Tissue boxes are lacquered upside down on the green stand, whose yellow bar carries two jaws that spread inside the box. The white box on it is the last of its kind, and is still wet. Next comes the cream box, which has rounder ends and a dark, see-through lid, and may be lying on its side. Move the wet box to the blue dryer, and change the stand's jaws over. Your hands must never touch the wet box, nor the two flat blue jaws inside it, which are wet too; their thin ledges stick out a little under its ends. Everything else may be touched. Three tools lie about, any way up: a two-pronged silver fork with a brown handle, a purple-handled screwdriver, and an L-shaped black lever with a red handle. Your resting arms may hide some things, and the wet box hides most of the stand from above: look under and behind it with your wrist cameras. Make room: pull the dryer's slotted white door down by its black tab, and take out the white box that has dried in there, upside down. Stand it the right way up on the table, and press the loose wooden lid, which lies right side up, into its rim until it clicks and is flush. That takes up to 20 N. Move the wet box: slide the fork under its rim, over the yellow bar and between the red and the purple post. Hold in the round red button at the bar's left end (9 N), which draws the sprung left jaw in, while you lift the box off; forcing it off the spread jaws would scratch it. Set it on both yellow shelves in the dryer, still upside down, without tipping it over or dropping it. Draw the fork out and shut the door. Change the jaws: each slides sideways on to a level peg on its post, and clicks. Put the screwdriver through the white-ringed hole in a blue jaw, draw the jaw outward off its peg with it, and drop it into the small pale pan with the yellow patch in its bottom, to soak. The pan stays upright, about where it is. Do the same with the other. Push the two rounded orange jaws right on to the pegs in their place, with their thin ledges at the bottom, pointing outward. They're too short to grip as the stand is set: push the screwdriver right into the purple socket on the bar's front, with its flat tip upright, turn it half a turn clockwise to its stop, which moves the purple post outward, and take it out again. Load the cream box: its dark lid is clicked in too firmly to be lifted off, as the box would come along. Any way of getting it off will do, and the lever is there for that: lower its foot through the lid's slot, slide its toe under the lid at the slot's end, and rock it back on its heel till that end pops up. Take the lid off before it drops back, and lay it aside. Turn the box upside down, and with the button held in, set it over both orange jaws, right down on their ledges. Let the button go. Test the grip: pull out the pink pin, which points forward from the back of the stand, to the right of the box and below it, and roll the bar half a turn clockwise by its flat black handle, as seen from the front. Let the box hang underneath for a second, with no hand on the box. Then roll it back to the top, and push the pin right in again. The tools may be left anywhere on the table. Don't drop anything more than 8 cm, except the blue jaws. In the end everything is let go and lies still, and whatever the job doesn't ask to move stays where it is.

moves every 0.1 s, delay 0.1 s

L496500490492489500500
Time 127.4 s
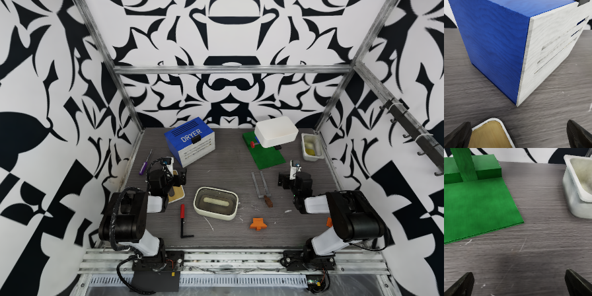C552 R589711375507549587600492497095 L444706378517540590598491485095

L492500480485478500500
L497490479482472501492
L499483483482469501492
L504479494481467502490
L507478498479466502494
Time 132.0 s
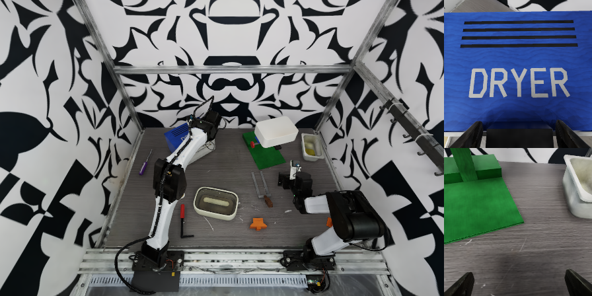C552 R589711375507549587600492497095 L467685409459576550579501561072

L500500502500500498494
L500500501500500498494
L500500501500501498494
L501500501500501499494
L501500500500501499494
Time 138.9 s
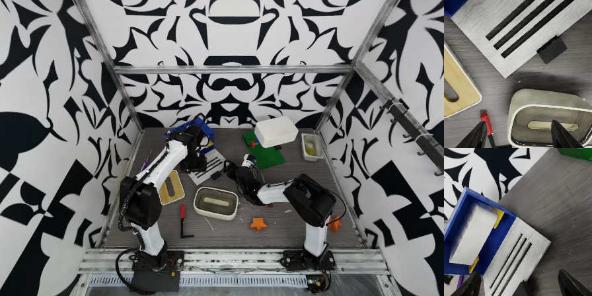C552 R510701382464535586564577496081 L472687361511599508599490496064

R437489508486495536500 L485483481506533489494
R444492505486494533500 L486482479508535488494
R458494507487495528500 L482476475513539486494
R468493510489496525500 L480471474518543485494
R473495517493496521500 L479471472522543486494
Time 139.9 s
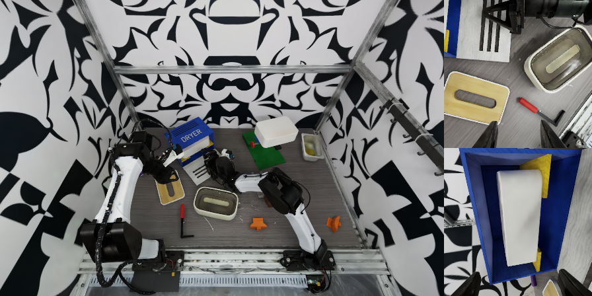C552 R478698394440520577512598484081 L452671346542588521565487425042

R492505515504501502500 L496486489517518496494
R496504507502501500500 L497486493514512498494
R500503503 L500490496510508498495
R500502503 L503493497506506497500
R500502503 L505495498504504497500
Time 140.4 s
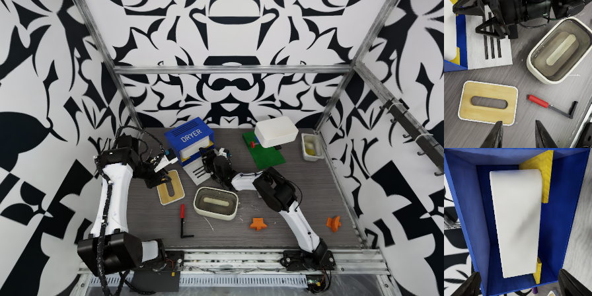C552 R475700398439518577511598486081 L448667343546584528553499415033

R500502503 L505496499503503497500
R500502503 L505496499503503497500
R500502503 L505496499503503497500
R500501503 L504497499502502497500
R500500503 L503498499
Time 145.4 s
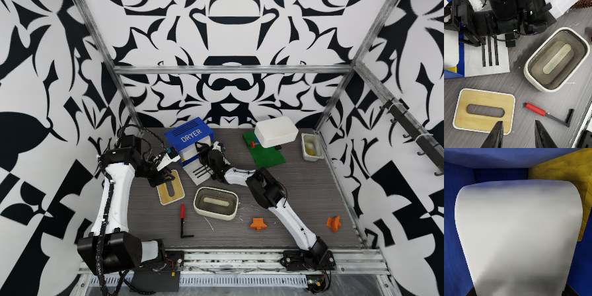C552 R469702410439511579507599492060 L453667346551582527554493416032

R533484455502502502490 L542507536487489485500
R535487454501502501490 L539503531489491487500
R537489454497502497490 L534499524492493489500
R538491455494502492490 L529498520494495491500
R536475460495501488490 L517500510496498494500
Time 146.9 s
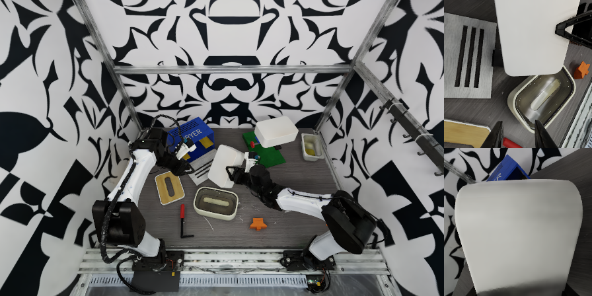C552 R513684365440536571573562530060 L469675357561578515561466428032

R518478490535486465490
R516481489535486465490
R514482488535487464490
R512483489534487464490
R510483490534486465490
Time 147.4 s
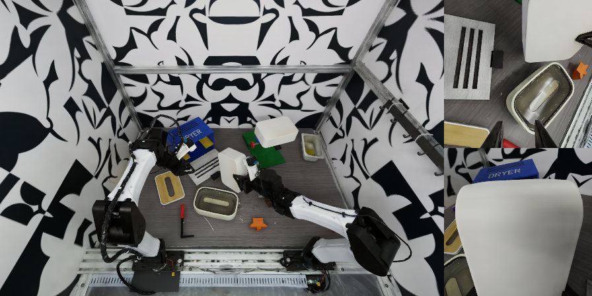C552 R521680357441537571579509561060 L469675357562577515560465428032

R508483490534486465490
R507484490534486465490
R505485490534487465490
R504485491534487465490
R501485492534487466490
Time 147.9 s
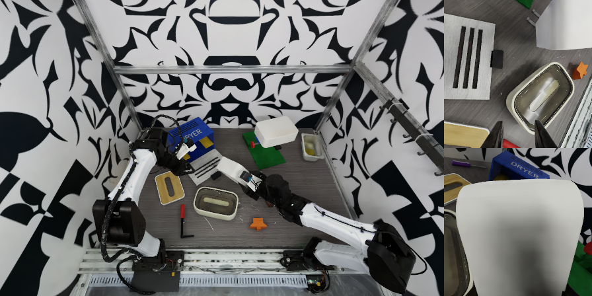C552 R524678350441538571554453570060 L469675357562577515560465428032

R499485493534487466490
R493480495534488468490
R488475496535489470490
R483472498534491474490
R480468501533492479490
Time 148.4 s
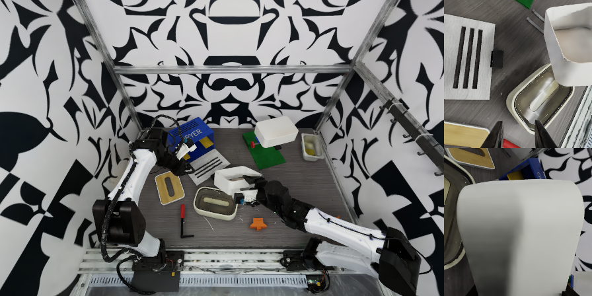C552 R522677342441539570508416554060 L469675357562577515560466428032

R476468503530494483490
R473470506527496486490
R467472507524497490490
R465473508521499493490
R457475509519500497490
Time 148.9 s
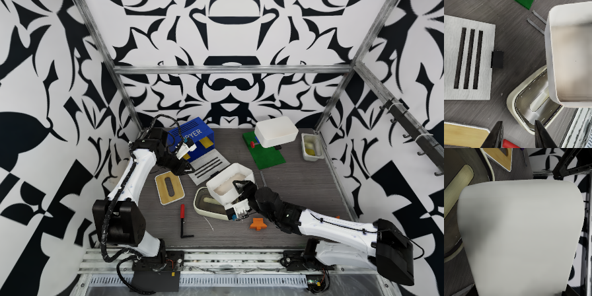C552 R514678338440539570473408529060 L469675357562577515560466428032

R450476509517501499490
R448478510513502503490
R450479511510503506490
R461481512507504507490
R468485512505504507490
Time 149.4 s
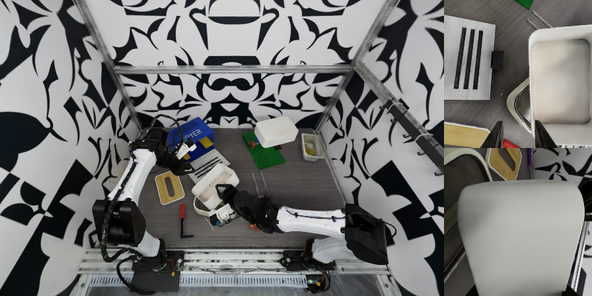C552 R497681337440540569459410517060 L469675357562577515560466428032

R479484511504505508490
R485482510504505509490
R488479509504505509490
R489478510504505510490
R489478510504505510490
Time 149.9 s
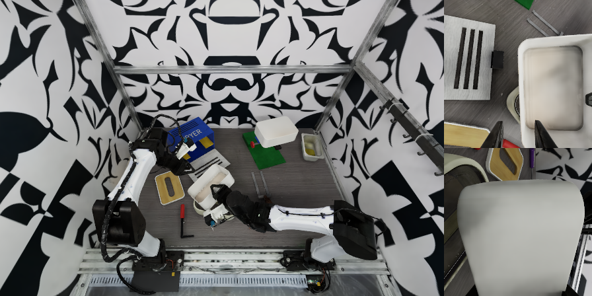C552 R494683337440541569457411516060 L469675357562577515560466428032

R489478509504505510490
R490480508504504509490
R493484505503503508490
R496490504501502506490
R498495502500501503490
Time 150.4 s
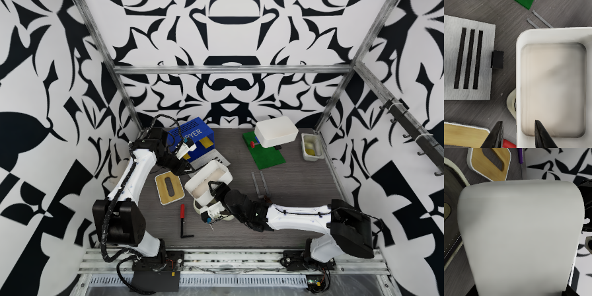C552 R491678339441535573463408514060 L469675357562577515560466428032

R499498501
hold
hold
hold
R500502500
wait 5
R500502499 L506511504499500501500
L512521509
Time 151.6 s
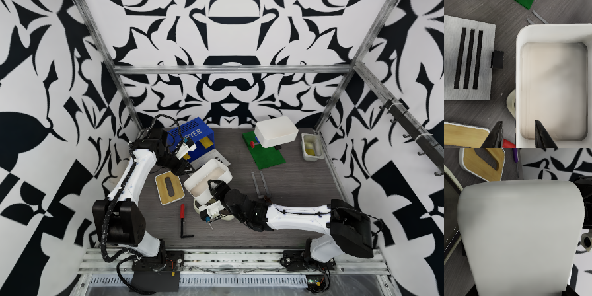C552 R491677340440533573466407514060 L469675357562577515560466428032

L516526509
L515529507497499501500
L512521505498498500500
L511513505500499500500
L506508503
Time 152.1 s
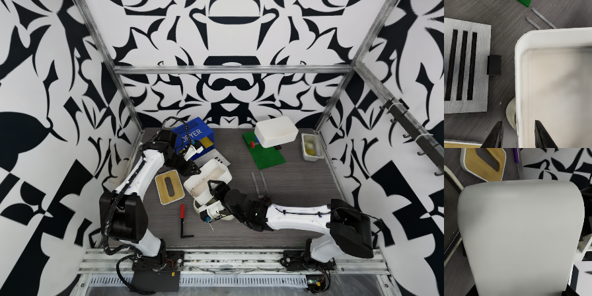C552 R490677340440534573465407514060 L476681359562577513558466426032

L503507501
L499508499
L499508498498498501500
L499508498497498501500
L499509497497498501500
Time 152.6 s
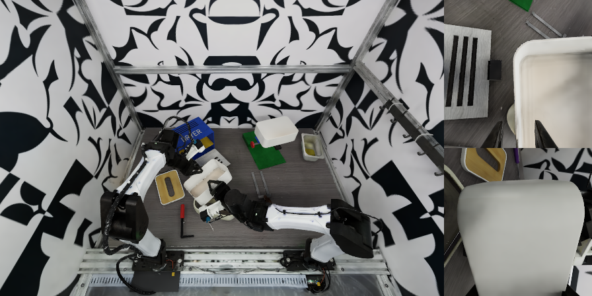C552 R490677339440534573465407514060 L477681360562577515558467425032

L499507497
L499505498
hold
hold
hold
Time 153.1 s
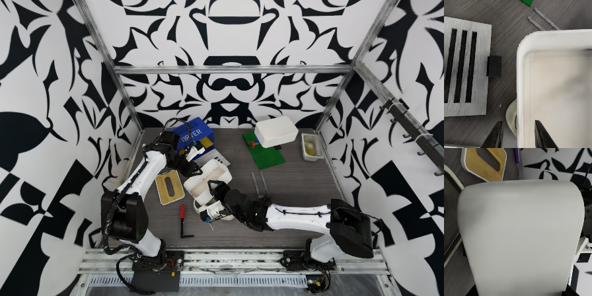C552 R490677339440534573465407514060 L477683360561578514559466427032

L500500500500500500494
L500500500500500500494
L500500500500500500488
L500500500500500500488
L500499500500500500488
L500499500500500499490
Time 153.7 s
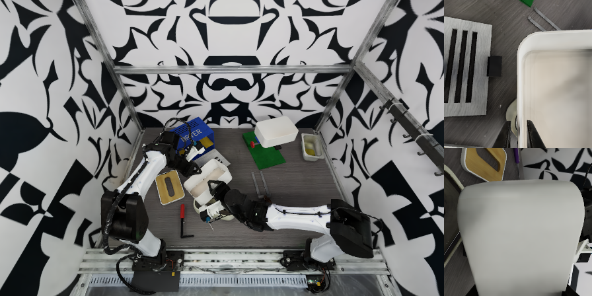C552 R490677339440534573465407514060 L477683360561578514559466427015

L500500500500500500492
L500500500500500500495
hold
hold
hold
L500500501501500500504
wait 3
R500500500500500500522
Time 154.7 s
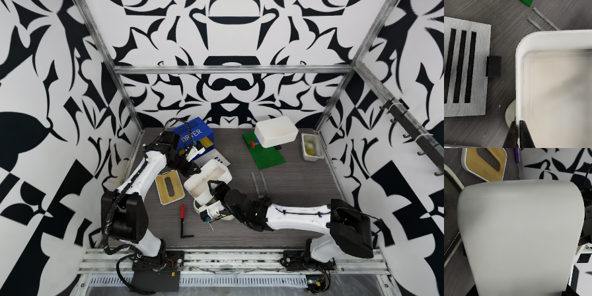C552 R491677339440534573465407514060 L477683359562578513559466427004

R500500499500500500522
R516502488499502498517
R532506477497504495500 L501497500
R540501467496504495500 L501497500
R541499463495504496500 L502496499
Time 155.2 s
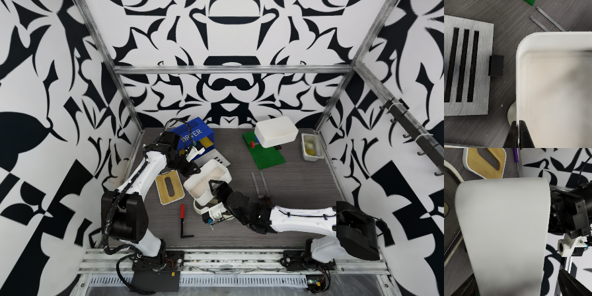C552 R494675336440533573466407514081 L476684360560579514560467427003

R534495479490507501495 L502496498
R530497494486511504495 L502496498
R534515504479516506492 L484501498500492502500
R538527505474519509495 L466506498500484505500
R546535505470524514492 L445509493500476508500
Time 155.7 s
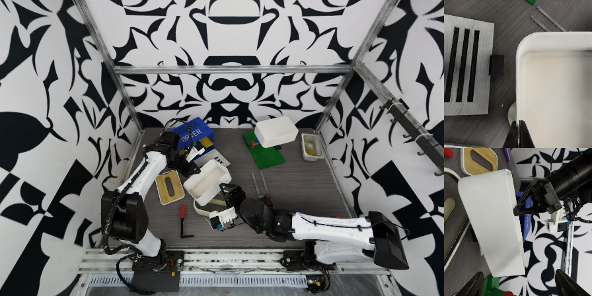C552 R503667329442534574479406526073 L475685360560579515562467429003

R551539504468527518494 L430508491501470510500
R554545503467530520492 L423507486502467512500
R555547502466532521495 L420509482502465512500
R553549499466533522495 L419512476500464513500
R551550497466532522500 L418513473500464513500
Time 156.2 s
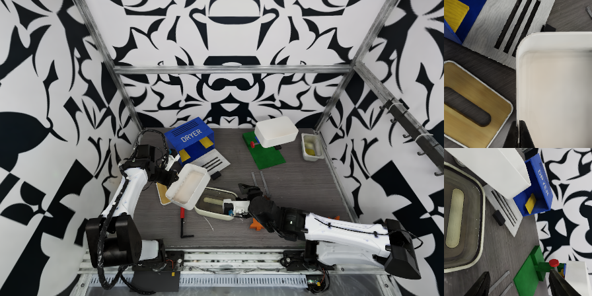C552 R519674331454544577518420557062 L448690353541585533587475459003

R551551495468533522500 L420514469499464513500
R552552494469535523500 L422514466498463513500
R551552492471536523500 L427513464498464512500
R551552492472537523500 L431512463498466512500
R549551492475536522500 L438511464498468511500
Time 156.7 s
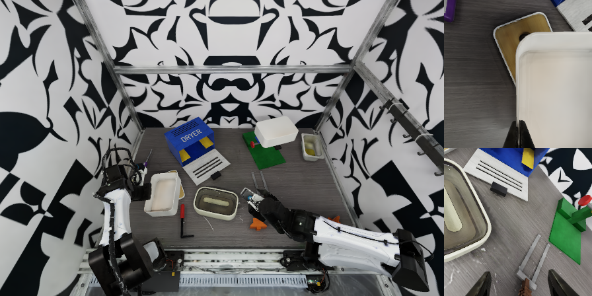C552 R536686332468556576565454561060 L418697339510590543599486505003

R548550491476535521500 L444510466497471511500
R544547490479532518500 L452509469497474510500
R541545489481530516500 L456507472498476509500
R534541490484526513500 L462509476499479508500
R531539490486523512500 L464510479499481508500
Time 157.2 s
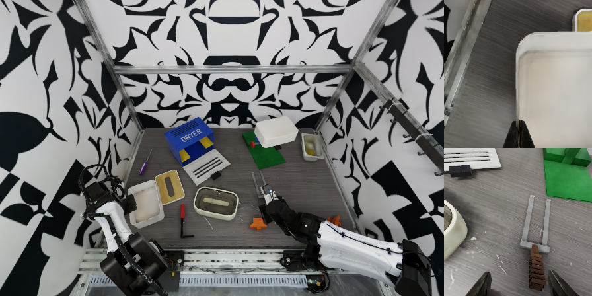C552 R550698332480564574593488535060 L400702326488592538592495540003

R527534491488519508500 L474518488500487507500
R525531491490516506500 L481524494501492506500
R516521493493509501500 L490526499501496504500
R510513494496504497500 L493524500501497502500
R508510495497501496500 L492511501501499503500
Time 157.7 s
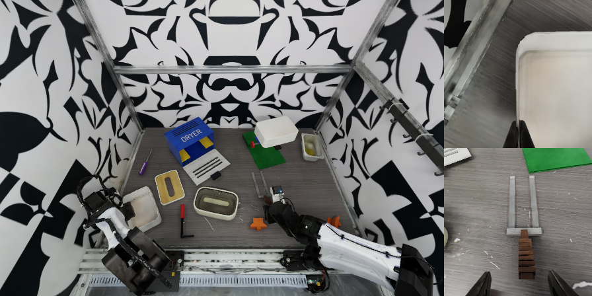C552 R556704331486568572599502517060 L395711322483592535587498550003

R508510495497501496500 L493503501501500504500
R509510495497502496500 L495503498500499502529
R508510495496501495500 L496503498499499502529
R509510495496501495500 L496503497499499502518
R509510495496501495500 L497504496
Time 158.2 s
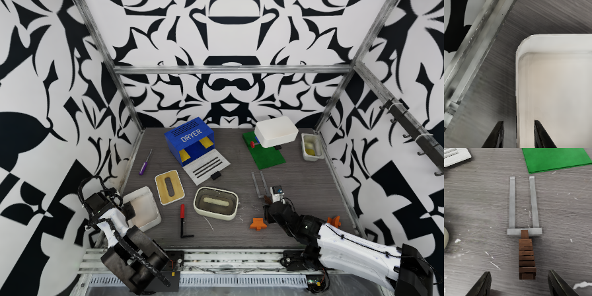C552 R556704331486568572599503517060 L394712323481591537587498549031

R508509495497501496500 L497504496
R507509495497501496500 L498503496
R505507496498501497500 L497501497
R504505498 L497501497
R504503499 L498501497
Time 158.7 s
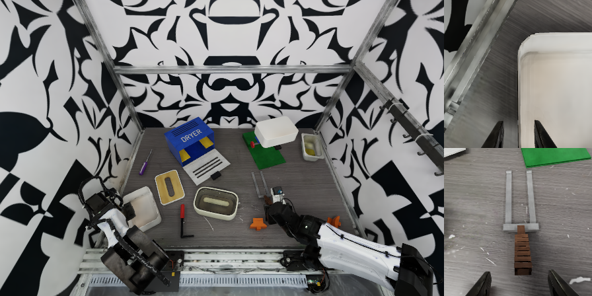C552 R557706330488570571599501516060 L394713323480591537587499550031

R503502500 L499501498
R502501500
hold
hold
hold
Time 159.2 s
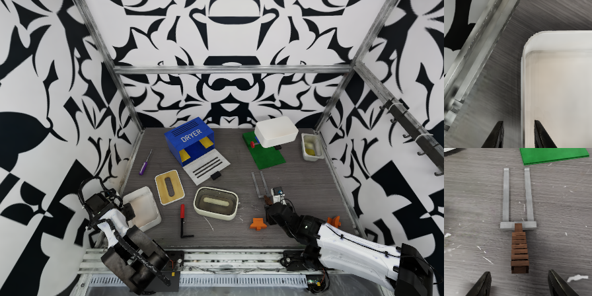C552 R558706330489570570599500515060 L393713322479591536586500550031

hold
L508483494499501498500
L515466488497501496500
L516452494497499495500
L513447503497497495500
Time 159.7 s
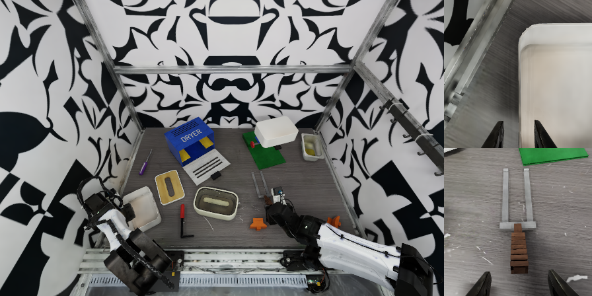C552 R558706330490570571599499515060 L395708320481592535587499550031

L517463513495497492494
L522479519494498489494
L527490526491497487488
L528493532490496487488
L535496544488497489488
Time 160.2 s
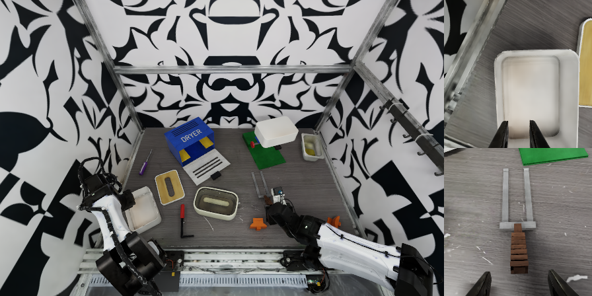C552 R558706330490570571599499515060 L400696328487594531588496548022

L540500551487497490491
L546508551486498493492
L546513548486497495495
L541517542488497498500
L536518540490497500500
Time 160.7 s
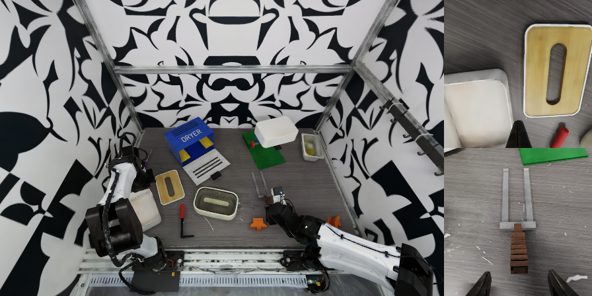C552 R558706330490570571599499515060 L418699349500599516591493541000

L530519531492497501500
L526518525494498502500
L520518514494498502500
L515518507493499501500
L508511503495499501500
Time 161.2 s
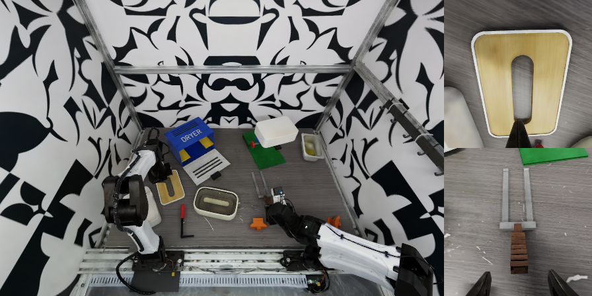C552 R558706330490570571599499515060 L432710361501600503592498539000

L504504502497498501500
L502498503
L501497503
L501497502
L501497502
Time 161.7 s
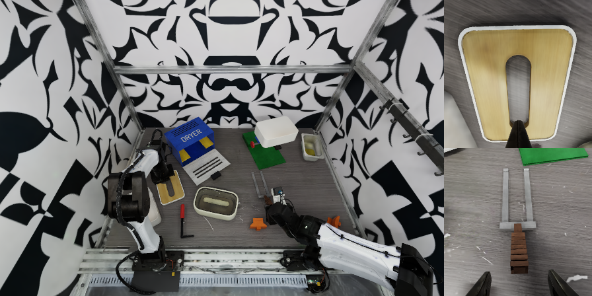C552 R558706330490570571599499515060 L433712361501600501592499540000

L501498501
hold
L500501497
L500501496
L500500498
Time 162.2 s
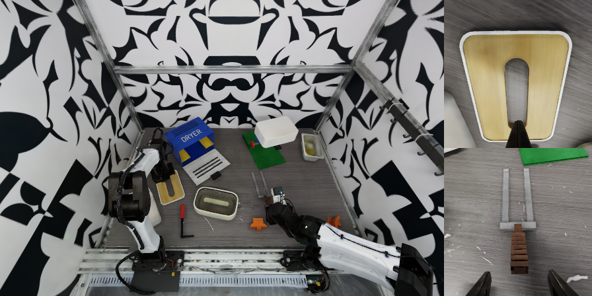C552 R558706330490570571599499515060 L433712362500600501591500541000

L500500499
hold
hold
L501514498
L501528496
L501536495
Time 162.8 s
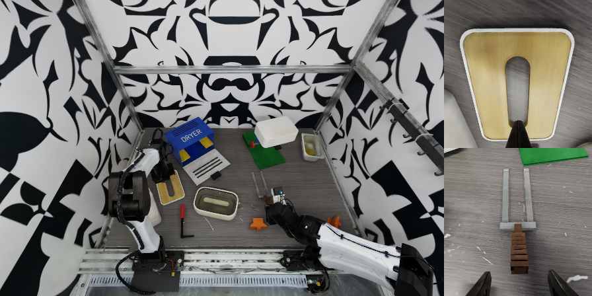C552 R558706330490570571599499515060 L433712362500600500591500541000

L501537495
L500526502
L500517507
L500510507
L500507503
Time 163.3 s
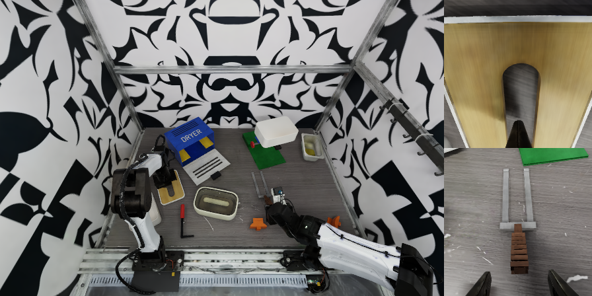C552 R558706330490570571599499515060 L433722361500600499591500540000

L500505501
L501505499
L501505499
L501505498
L501504498
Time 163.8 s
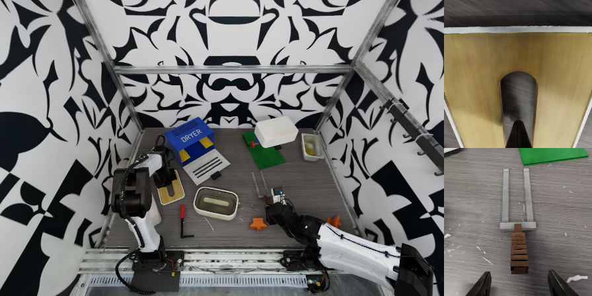C552 R558706330490570571599499515060 L433723362500600500591500540000

L501503497
L500502499
L500501499500500500536
L500500500500500500536
L500500500499500500521
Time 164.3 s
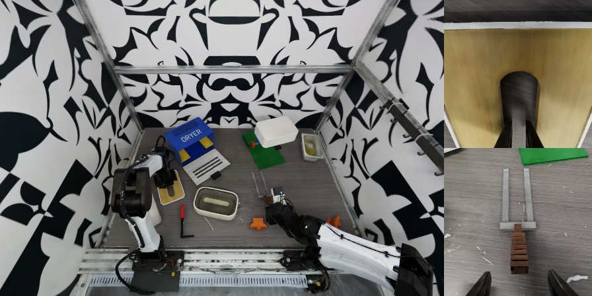C552 R558706330490570571599499515060 L433724361500600500591500540015

L500500500499500500517
L500500500500500500517
L500500500499500500517
L500500500499500500517
L500500500499500500517
L500500500500500500517
L500500499500500500517
L500500499500500500517
L499480496498501500517
L497460492496501500517
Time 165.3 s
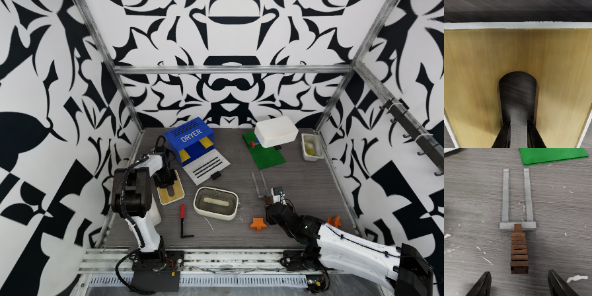C552 R558706330490570571599499515060 L433724361500600500591500540018

L493440486497501500517
L489427481500501500517
L482423470502500500517
L475424462502499500517
L472441454500499500517
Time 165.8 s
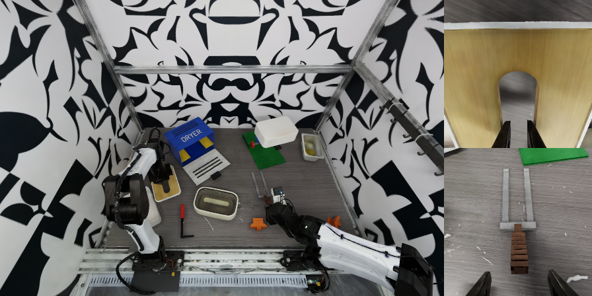C552 R558706330490570571599499515060 L431705357500600498591501541018

L473456449499500500517
L475470452499500500517
L477478456500501500517
L476486465503501502517
L475492472506502503517
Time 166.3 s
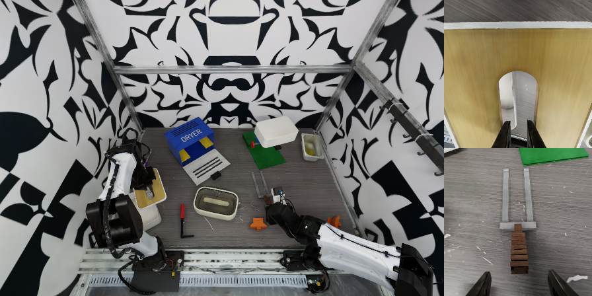C552 R558706330490570571599499515060 L420691342501600497589500546018

L473503472507501503517
L471512472507500504517
L476521478506500504517
L481524486506501504517
L491522493505501503517
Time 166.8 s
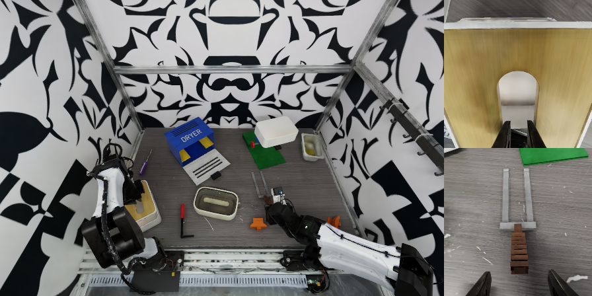C552 R558706330490570571599499515060 L411696329501600497587500550018

L496518496503501502517
L498508500504501502517
L496501503505501503517
L496498504505501503517
L497497503505501503517
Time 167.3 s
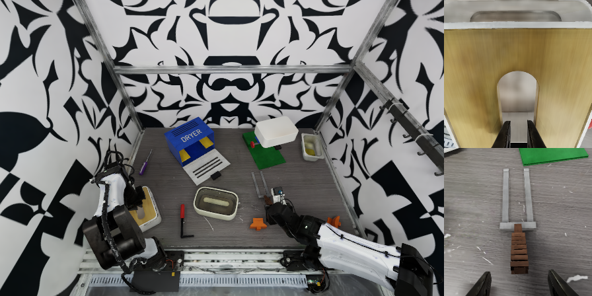C552 R558706330490570571599499515060 L410703326502600496587500550018

L497497501504501502517
L498497501504501502517
L498496501504501502517
L498496501503500501517
L498498501502500501517
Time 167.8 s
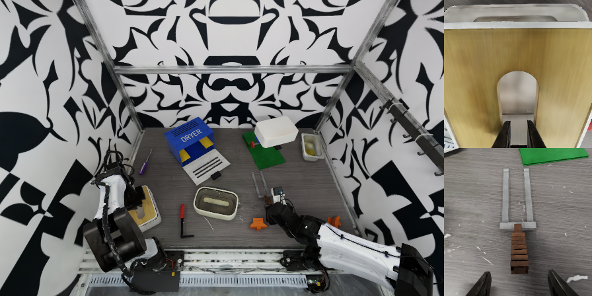C552 R558706330490570571599499515060 L410703327500600499587500549018

L499500500500500500517
L500500500500500500517
L500500500500500500517
L500500500500500500517
L499507503500499500517
L497513505500499499517
L496519506500499499517
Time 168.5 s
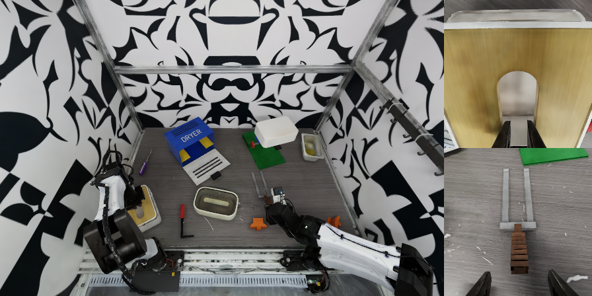C552 R558706330490570571599499515060 L409703327499600500587500549018

L496521507500499499517
L497521506500499499517
L498518505500500500517
L499516504500500500517
L499515503500500500517
